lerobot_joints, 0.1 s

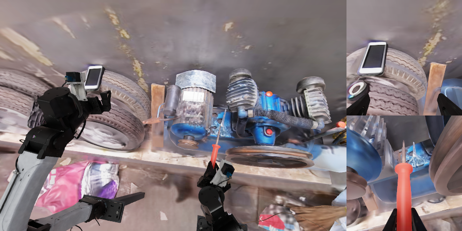R joints 36 39 26 -22 30 38, 249 -199 916, 87 1 -50, -14 -95 -28, 20. L joints -5 81 85 -35 -9 -6, 429 266 1083, 85 9 -52, 11 -99 0, 94. Camera 178 -101 1580, 37 12 -92, 15 -99 -7
{"right_j1.pos": 36.3, "right_j2.pos": 39.0, "right_j3.pos": 25.9, "right_j4.pos": -22.5, "right_j5.pos": 30.1, "right_j6.pos": 37.7, "right_grip.pos": 21, "left_j1.pos": -5.0, "left_j2.pos": 81.5, "left_j3.pos": 84.7, "left_j4.pos": -34.8, "left_j5.pos": -9.4, "left_j6.pos": -6.3, "left_grip.pos": 100}

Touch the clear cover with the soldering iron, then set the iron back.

{"right_j1.pos": 38.7, "right_j2.pos": 43.0, "right_j3.pos": 21.1, "right_j4.pos": -10.2, "right_j5.pos": 37.7, "right_j6.pos": 41.2, "right_grip.pos": 0, "left_j1.pos": 1.0, "left_j2.pos": 83.9, "left_j3.pos": 83.2, "left_j4.pos": -29.5, "left_j5.pos": -4.0, "left_j6.pos": -2.7, "left_grip.pos": 100}
